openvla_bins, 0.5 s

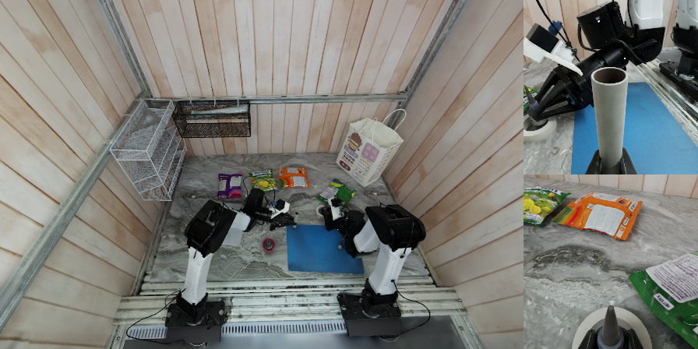R 292 165 982, -37 -43 82, 92 -31 25, 24. L 130 193 871, 97 23 -7, -23 74 -63, 13. Camera 905, -2 -64 -76

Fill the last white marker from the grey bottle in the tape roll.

128 135 135 127 128 128 0 128 128 128 128 128 128 0
